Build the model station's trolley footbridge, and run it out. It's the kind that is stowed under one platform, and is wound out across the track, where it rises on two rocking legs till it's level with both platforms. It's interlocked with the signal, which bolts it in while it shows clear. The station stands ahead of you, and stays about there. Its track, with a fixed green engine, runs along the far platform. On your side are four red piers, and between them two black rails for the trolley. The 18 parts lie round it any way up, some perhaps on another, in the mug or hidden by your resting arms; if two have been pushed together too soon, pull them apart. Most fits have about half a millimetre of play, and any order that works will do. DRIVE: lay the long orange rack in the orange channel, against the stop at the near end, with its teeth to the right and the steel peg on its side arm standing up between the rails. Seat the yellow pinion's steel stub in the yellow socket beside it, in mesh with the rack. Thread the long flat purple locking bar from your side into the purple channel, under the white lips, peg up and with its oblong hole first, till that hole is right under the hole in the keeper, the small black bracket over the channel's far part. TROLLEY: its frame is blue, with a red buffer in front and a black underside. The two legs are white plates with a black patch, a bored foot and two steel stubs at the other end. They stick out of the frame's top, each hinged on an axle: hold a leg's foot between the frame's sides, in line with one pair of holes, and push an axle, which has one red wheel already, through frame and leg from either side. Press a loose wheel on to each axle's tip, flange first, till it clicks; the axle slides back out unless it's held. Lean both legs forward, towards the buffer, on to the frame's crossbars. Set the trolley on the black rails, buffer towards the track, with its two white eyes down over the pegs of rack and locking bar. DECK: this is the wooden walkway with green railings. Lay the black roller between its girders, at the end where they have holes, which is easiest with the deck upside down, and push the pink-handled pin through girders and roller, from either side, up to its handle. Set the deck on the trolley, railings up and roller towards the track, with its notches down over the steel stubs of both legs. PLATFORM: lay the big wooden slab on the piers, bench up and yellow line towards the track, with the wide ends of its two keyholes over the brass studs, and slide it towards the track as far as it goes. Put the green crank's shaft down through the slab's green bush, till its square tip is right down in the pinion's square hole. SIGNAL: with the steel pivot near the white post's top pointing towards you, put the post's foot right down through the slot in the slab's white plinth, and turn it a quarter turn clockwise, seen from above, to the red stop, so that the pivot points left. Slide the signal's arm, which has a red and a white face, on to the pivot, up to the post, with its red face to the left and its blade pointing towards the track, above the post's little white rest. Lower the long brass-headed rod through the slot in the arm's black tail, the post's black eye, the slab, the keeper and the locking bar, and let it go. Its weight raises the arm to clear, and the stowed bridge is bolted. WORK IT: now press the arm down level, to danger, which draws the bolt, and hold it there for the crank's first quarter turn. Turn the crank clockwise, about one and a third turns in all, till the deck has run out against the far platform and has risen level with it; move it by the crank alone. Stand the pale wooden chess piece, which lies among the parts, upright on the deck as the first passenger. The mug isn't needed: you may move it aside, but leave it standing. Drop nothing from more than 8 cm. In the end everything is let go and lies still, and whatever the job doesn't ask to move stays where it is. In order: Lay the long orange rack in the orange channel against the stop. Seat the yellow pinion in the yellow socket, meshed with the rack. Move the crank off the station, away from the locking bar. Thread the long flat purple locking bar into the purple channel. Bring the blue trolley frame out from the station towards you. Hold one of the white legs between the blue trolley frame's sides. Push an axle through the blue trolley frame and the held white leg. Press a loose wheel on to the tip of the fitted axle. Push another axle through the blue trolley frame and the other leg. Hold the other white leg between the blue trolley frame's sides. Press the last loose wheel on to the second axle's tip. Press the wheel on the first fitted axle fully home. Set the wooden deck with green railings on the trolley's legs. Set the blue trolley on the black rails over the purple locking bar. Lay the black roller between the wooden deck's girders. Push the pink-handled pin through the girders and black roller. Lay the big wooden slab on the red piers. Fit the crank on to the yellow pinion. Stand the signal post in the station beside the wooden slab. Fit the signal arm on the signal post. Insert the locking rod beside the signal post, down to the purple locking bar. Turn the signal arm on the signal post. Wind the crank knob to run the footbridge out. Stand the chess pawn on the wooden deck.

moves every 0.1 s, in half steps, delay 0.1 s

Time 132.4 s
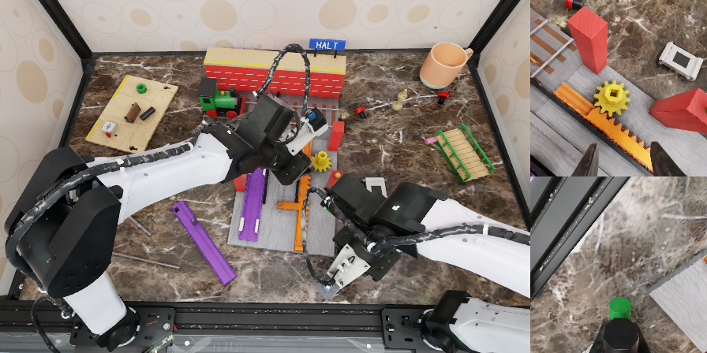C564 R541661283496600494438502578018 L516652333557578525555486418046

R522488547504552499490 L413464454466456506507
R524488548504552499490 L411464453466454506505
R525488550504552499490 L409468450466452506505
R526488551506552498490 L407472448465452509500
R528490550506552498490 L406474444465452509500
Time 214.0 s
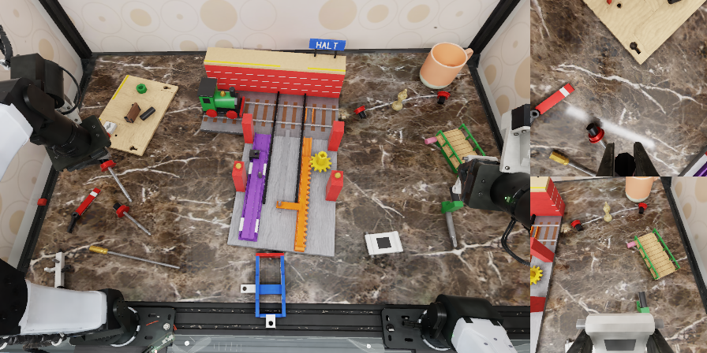C564 R585619311509573568599500488043 L414638330499596526588489545016

L516432460541532523490
L517434462542532524490
L516440460542532524490
L514442461544530526490
L513448463544528526490
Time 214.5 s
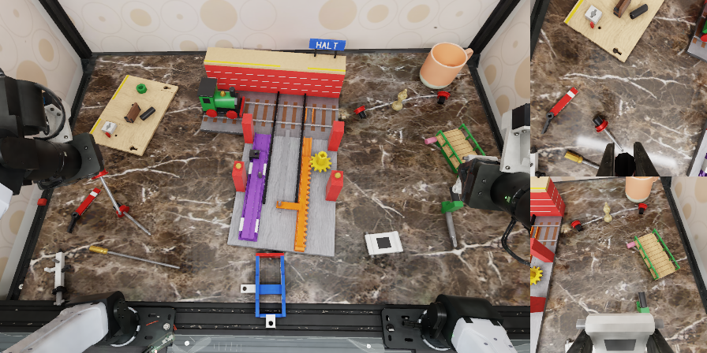C564 R585619311509573568599500488043 L418626320496587549596491525016

L512452465544528526490
L507462478537522521490
L502470490529516518490
L500478500522512513490
L498484507516508510490
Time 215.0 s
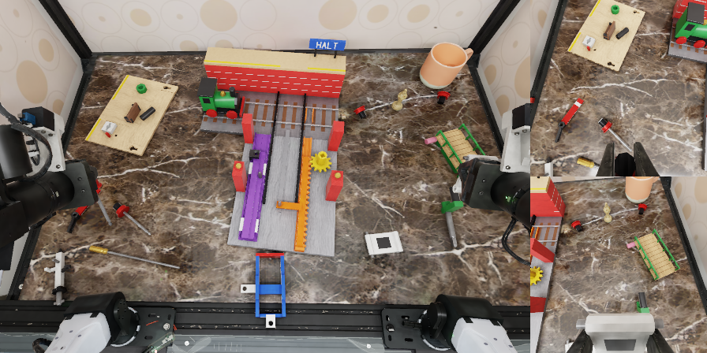C564 R586619311509573568599500488043 L420620313495576565599498511016

L499486508514504507490
L498486510512502505490
L498486510512502505490
L496486511514502504490
L496486511513502502490
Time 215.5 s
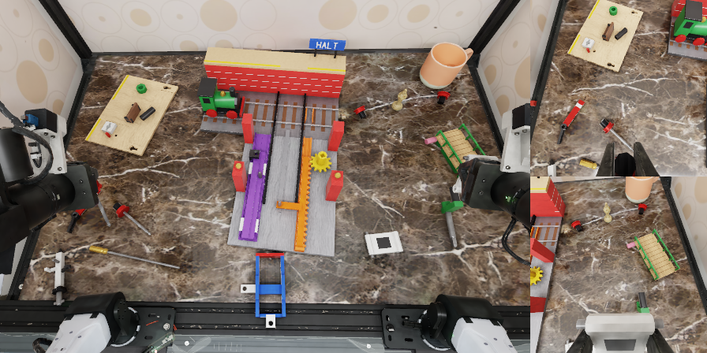C564 R586619311509573568599500488043 L420621313495576564600499510016

L498486510513502502490
L498486510513502502490
L498484510513502502490
L498486510513500502490
L499486511513500502490
L498486510513500502490
L498486510513500502490
L498486510513500502490
L498486510513500502490
L498486510513500502490
L498486510513500502490
L497488508510500502490
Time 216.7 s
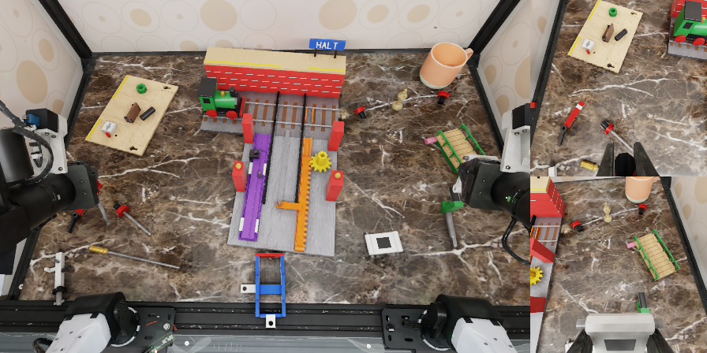C564 R586619311509573568599500488043 L420620313494575566600499509016

L498490507507500502490
L498494504
L498498504
L498498501
hold
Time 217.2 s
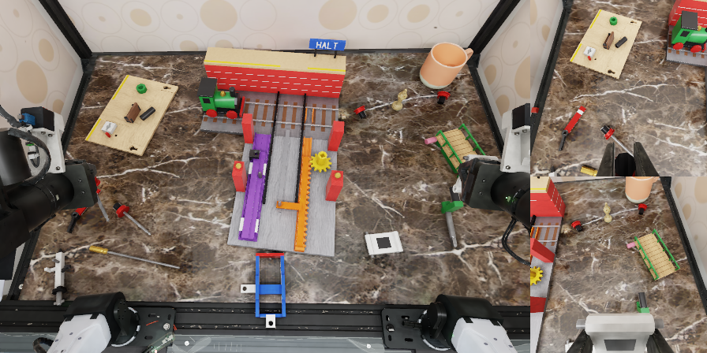C564 R585619311509573568599500488043 L420619314494573568600500509016

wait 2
R487508509497500503490 L501504504499496496490
R473516515491502505490 L504508507495494491490
R452526524485506507490 L509516513491488484490
R439532527482510507490 L513522518487482476490
R442530524484516506490 L513520518488480474490
R445530519486520502490 L513516518489476472490
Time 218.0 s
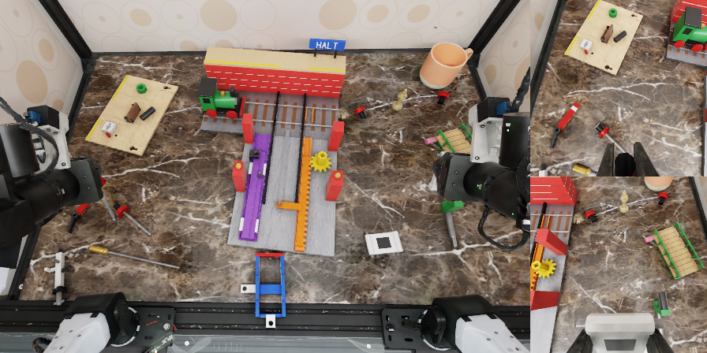C564 R574624316502580560600502493043 L422623316496578563599493515016

R445526513489522499490 L516512518492476472490
R443526510492522497490 L519508518492476472490
R441524506495522494490 L517506520492474472490
R442526500498522491490 L517508520489472472490
R442526497499522490490 L519510518489472472490
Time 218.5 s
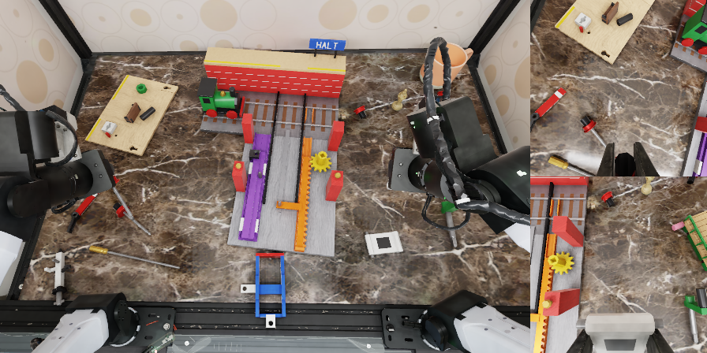C564 R557631319505585553600500490043 L424629319498584555594482530016

R444524493504520489490 L520512517489472472490
R444520490507520486490 L522514516488472474490
R446518486509518486490 L522512516488472474490
R445518482512516487490 L522514516486472475490
R448518476515514487490 L520516514486470475490
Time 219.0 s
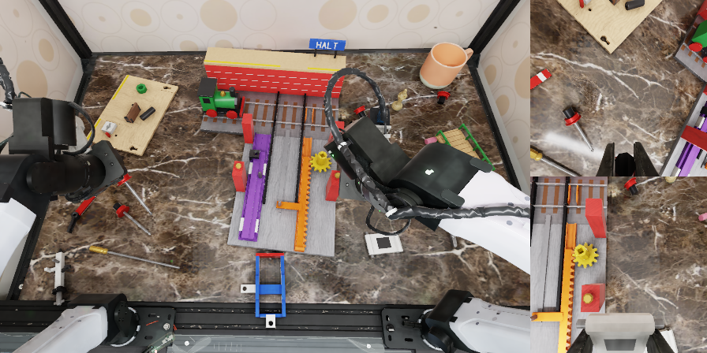C564 R540636317510584553599496488043 L427634322501589546585474546016

R449516475517514486490 L522516513485470476490
R450514472521512487490 L523518512485470476490
R453510470524510487490 L522518510484468479490
R456510467525508489490 L521520509484468479490
R456508464526508491490 L522520507483468480490
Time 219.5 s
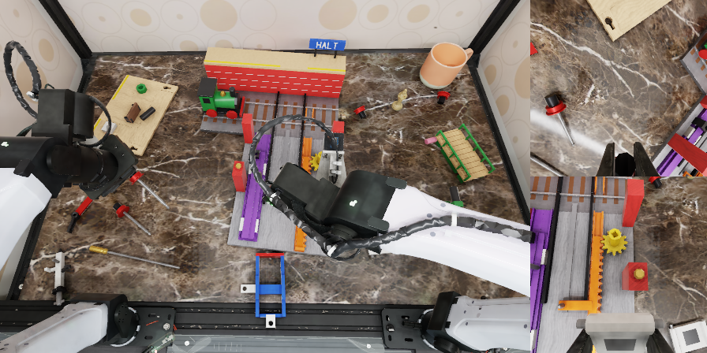C564 R524641309512580559599493490043 L430640324505592538572471562016

R457508463529506491490 L522522507483468480490
R459506462530504492490 L522522507481468482490
R462506456532502494490 L522524504480468483490
R464504455534500497490 L521524503480466483490
R464502455534498497490 L521526500478466484490
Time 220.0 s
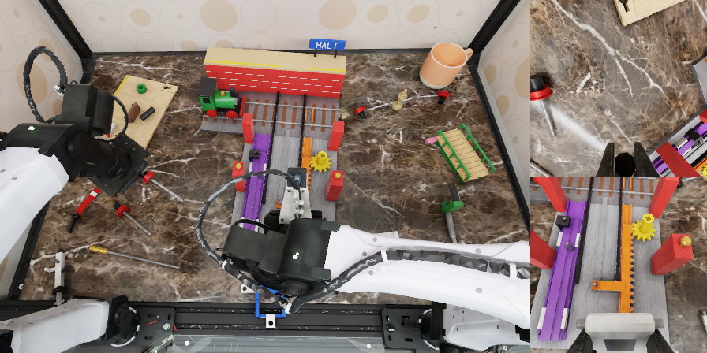C564 R510645299509572569600495493043 L434645326507595529558472577016

R467502452534498500490 L523528499478466484490
R465500451535496501490 L523528499477464486490
R472500453534496502490 L521528497478466487490
R482506460533496501490 L523532496474462488490
R489510469530496501490 L526538493471456488490
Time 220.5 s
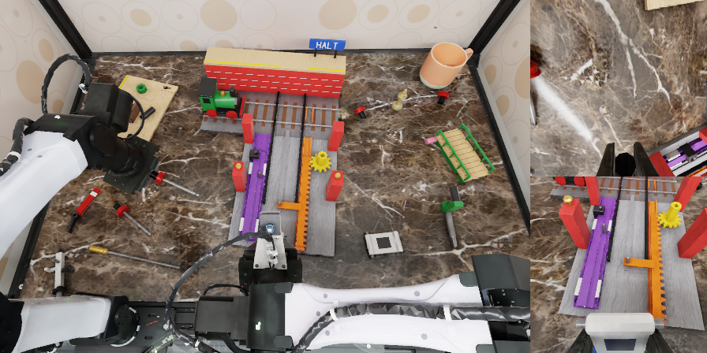C564 R499648287501563578600500500043 L437652327508598520540478589016

R499510487526500499490 L528544489467452489490
R508508501521502497490 L528548486465450490490
R516502510517502496490 L525546483467452492490
R519496510515502493490 L522540483471456494490
R522496510515500490490 L518530481475464495490
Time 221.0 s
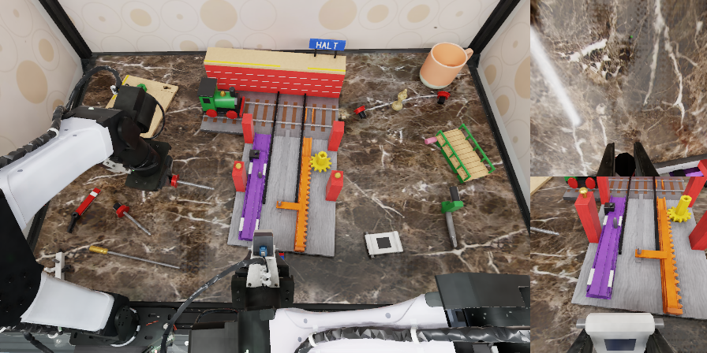C564 R496651284498559581600504500043 L442661327509599507515491598016

R525496510515500490490 L513524481479472497490
R525496510515500487490 L508522482483480499490
R526496509515500487490 L507520483486486499490
R526496509515500487490 L506522482486488499490
R526496509515500487490 L504522478484492500490
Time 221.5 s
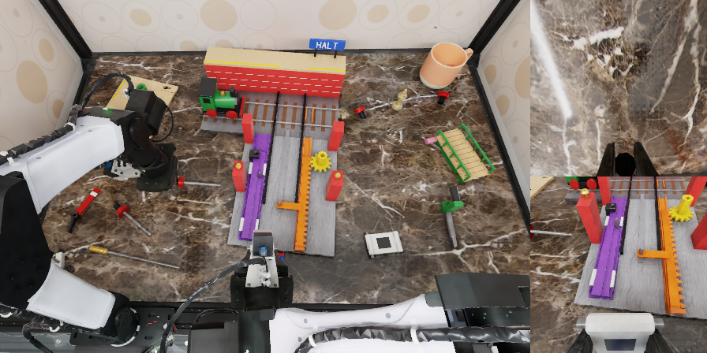C564 R495651284497559581600505500043 L443665328510599506504494600016

R526498509515500487490 L500526473483494499490
R526498509515500487490 L501528470483494499490
R526498509515500487490 L499524469483496499490
R528498508514500485490 L499520469484496500490
R528498508514500485490 L499514472484496500490
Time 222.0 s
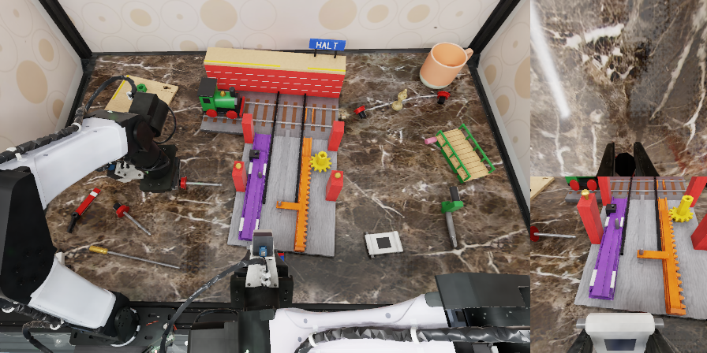C564 R496651284497558581600505500043 L444667329510599506503494600016

R525498507512500487490 L498514470484496500490
R524498506511500488490 L498512470483496502490
R524500506511500488490 L498512470483496502490
R524500506509500486490 L499512469483496502490
R522500504509500486490 L499512469483496502490
R522498504511500488490 L498510470483496502490
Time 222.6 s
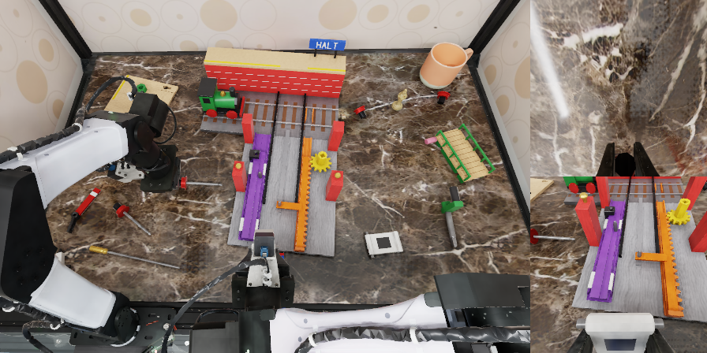C564 R496650284498557582600504500043 L444667329510599506503494600016

R522498504511500488490 L498510470483498502490
R521498506511500488490 L498510470483498502490
R522498504509500486490 L498510470484498500490
R522500504509498486490 L498510470484498500490
R521498506509498486490 L498510470484498500490
R520498504509498486490 L498510470483498502490
R520498504509498486490 L498510470483498502490
R520498504509500489490 L498510470484498500490
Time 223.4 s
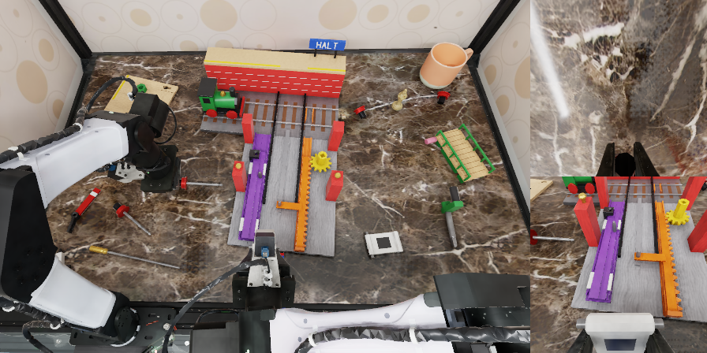C564 R496650284498557582600504499043 L444668328510599505503495600016

R520498504508498488490 L498506473486498499490
R520498504509498486490 L499506474487498501490
R520498504509498486490 L498506473487498501490
R520498504509498486490 L498506473487498501490
R520498504509498486490 L499506474487498501490
R520498504509498486490 L499506474487498501490
R518500503508500488490 L499506474487498501490
R514500504506500492490 L499506474487498501490
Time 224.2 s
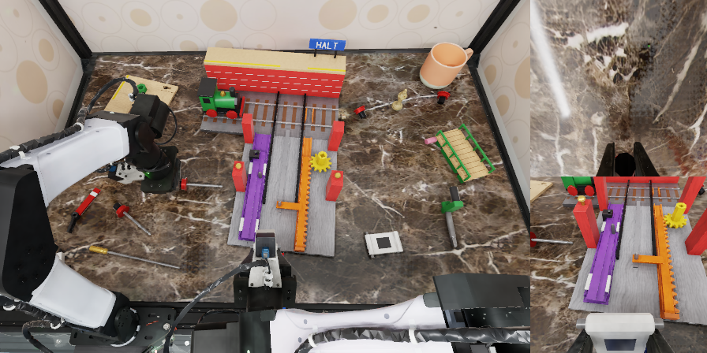C564 R498650285500555584600501500043 L444668328510599504503495600016

R510500502 L499506474487498501490
R504498502 L499506477487498501490
R504498502 L498506483490498501490
L498504489493498501490
L500500494
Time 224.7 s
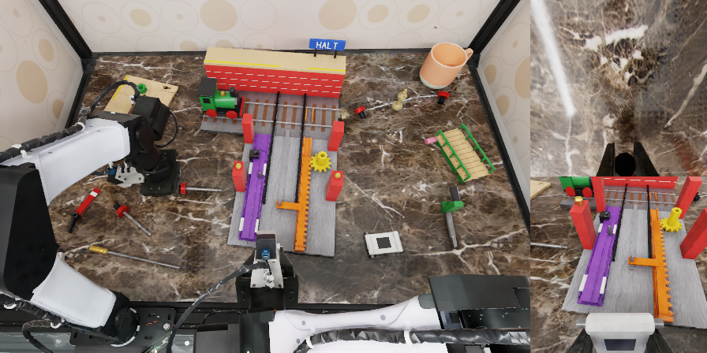C564 R498650285501554584600499500043 L444669326509600500502500600016

hold
hold
hold
hold
hold
hold
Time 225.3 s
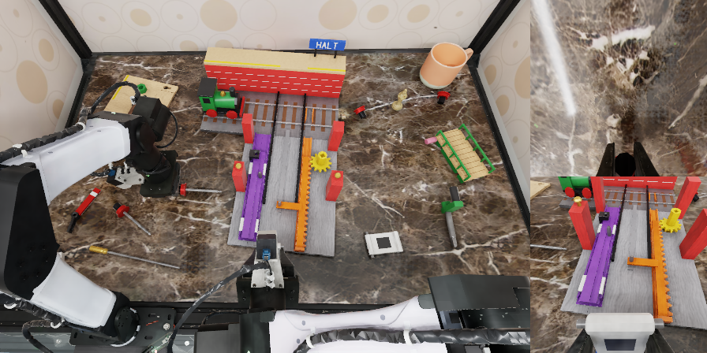C564 R499651285501554584600499500043 L444669325509600498501501600016

hold
L500504503
L501510504
L501512504
L501516504
L501518504
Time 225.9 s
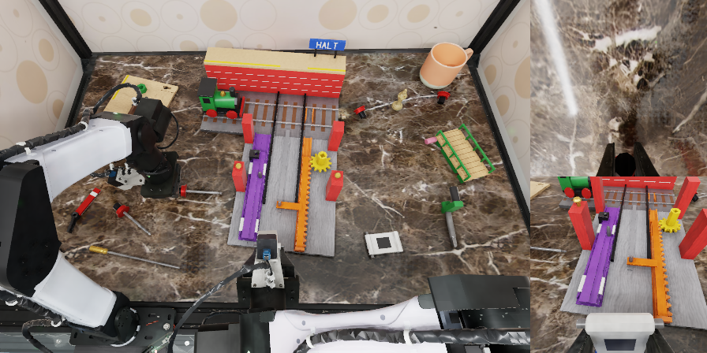C564 R499651285501554584600499500043 L444670325509600497501503600016

L500518503
L501516502
L500510503
L500508503
L498508501
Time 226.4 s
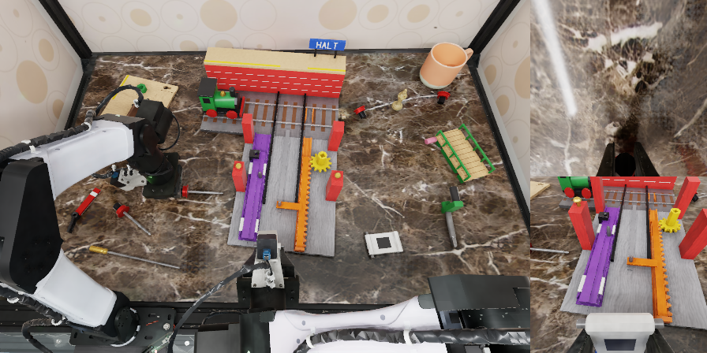C564 R499651285501554584600499500043 L444671325510600498501502600016

L499508498
L497506500
L499506498
L499506498
L497506500
L497506500
L497506500
L499506498
L499506498
L497506500
L496506498
L496506498
L496506498
L496506498
L496506498
L500500500
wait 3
L500500500500500500514
L500500500500500500514
L500500500500500500512
hold
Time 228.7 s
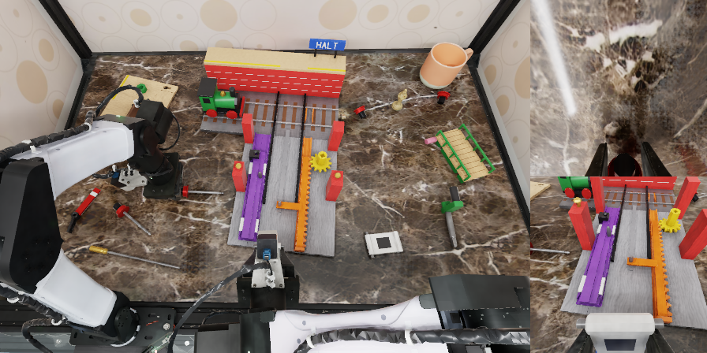C564 R499650285501554584600499500043 L444672325510599498501502600029

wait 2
L498490501
L498480501
L496458501
L494438502
L493432504503510497500
L490436501505520496500
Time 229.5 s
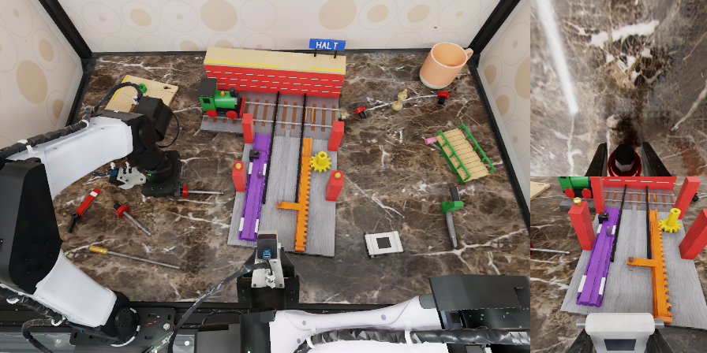C564 R499650285501554584600499500043 L444667326510599497502502600029

L490456495502534493500
L492472494502544490500
L493480495504552489506
L495482497505556488506
L496484501508558485505
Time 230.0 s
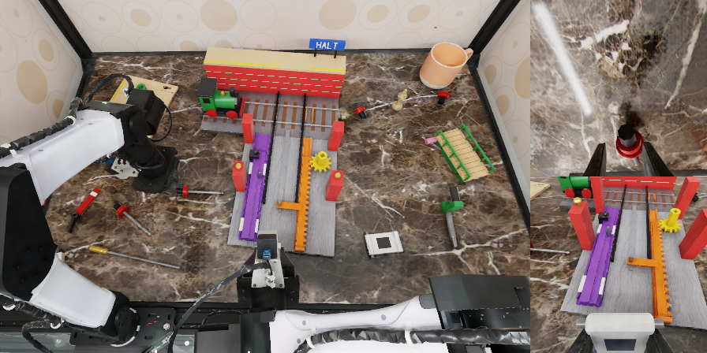C564 R499650285501554584600499500043 L443664324513599495526502597034

L494484502508558485500
L495486504510558484500
L497486503510558484500
L497488503512558484500
L497488503512558484500
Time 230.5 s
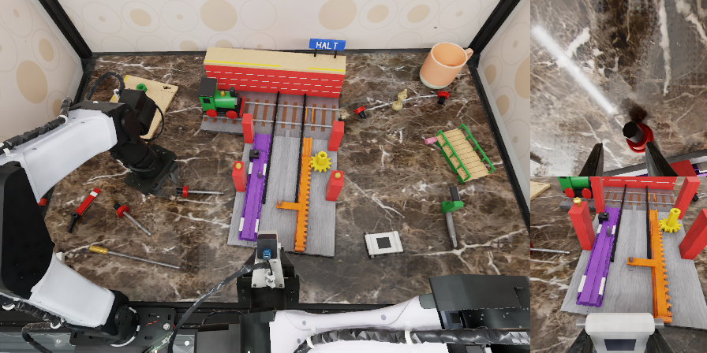C564 R499650285501554584600499500043 L442664324519598493556495583036

L497490503512558484500
L498492501512558484500
L498492501514558483500
L498494501513558481500
L496494501513558481500
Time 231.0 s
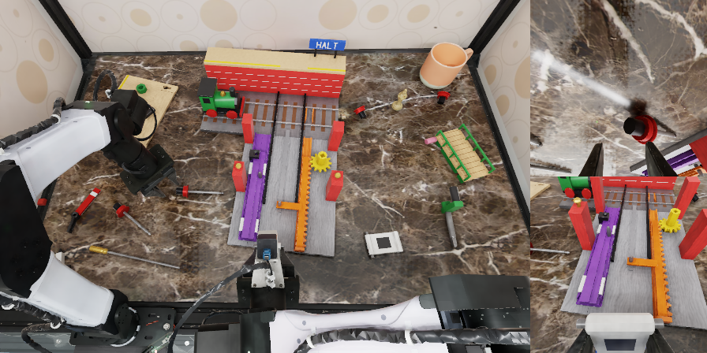C564 R499650285501554584600499500043 L442663324524597493579485559036

L497494500516558481500
L498492504517558480500
L501490504520558480500
L500492503520556480500
L500492506520556480500
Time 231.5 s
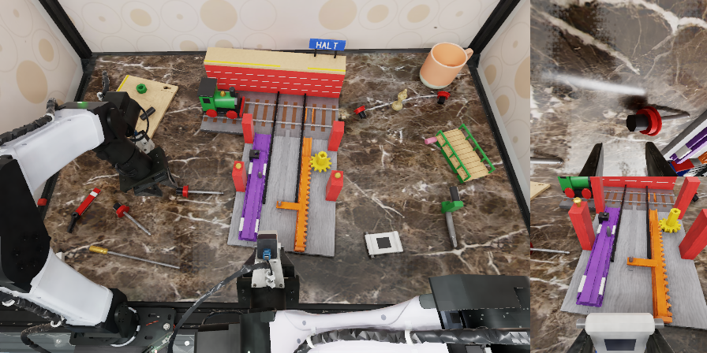C564 R499650285501554584600499500043 L441663323530595491592473529036

L501492504515540484500
L501492504509526486500
L504490505506514489500
L501490504503508492500
L500492506503504495500
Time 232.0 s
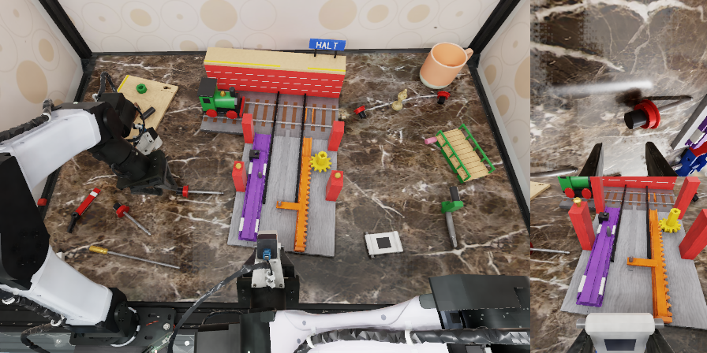C564 R499650285501554584600499500043 L441663323533594490594468512036

L501492507503502495500
L501492507503502495500
L501492507503502495500
L501492507503502495500
L501492507503500495500
L501492507503500495500
L501492507
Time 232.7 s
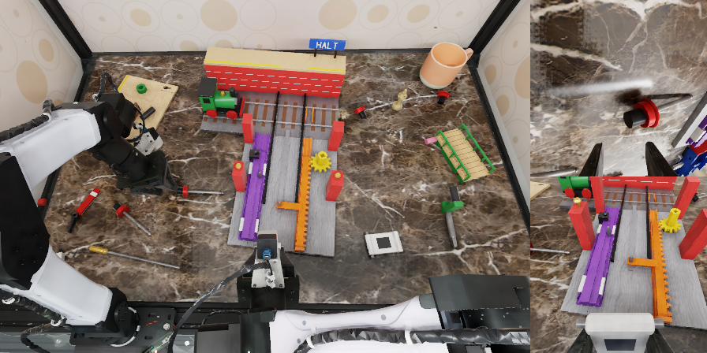C564 R499650285501554584600499500043 L441663323534594490594467511036

L498492507
L498492507
L498492507
L501492507
L502494506
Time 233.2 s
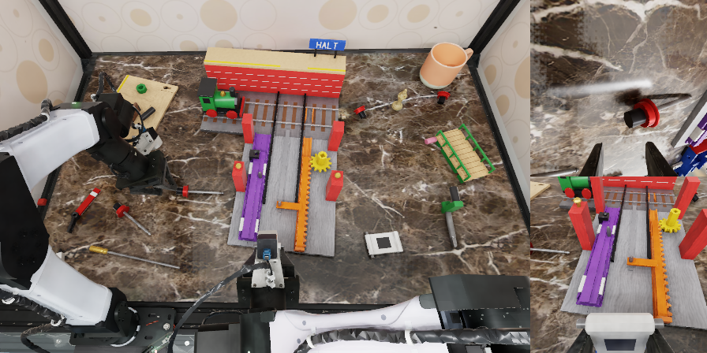C564 R499650285501554584600499500043 L441663323535593490594466511036

L501494504
L500496503
L500496503
L500496503
L500496503
L500496503
L500496503
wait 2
L500500500506516495500
